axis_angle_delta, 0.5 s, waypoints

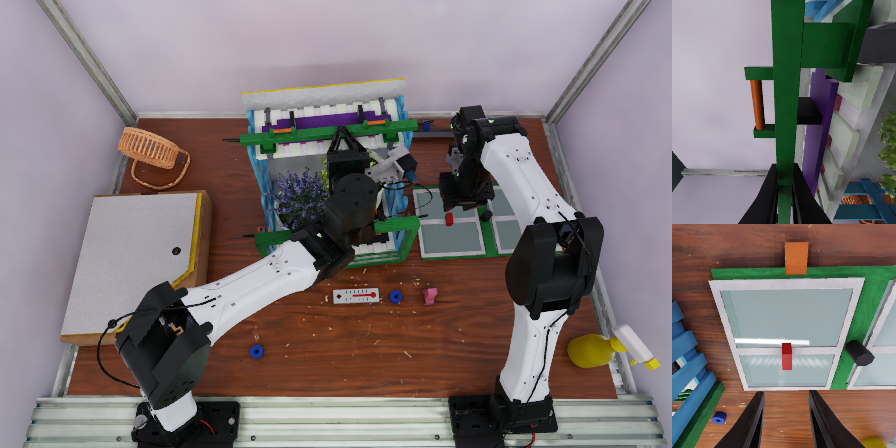R 415 -256 88, -3 0 -100, 2 -100 0, 38. L 442 -5 313, 100 9 0, 0 1 -100, 12. Camera 9 11 875, 42 0 -91, -2 -100 -1

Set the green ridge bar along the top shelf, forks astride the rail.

right position: 0.0 0.0 0.0; gripper: 3.8
left position: 0.0 -0.1 0.2; rotation: -0.75 -0.63 -0.22 0.7; gripper: 0.0
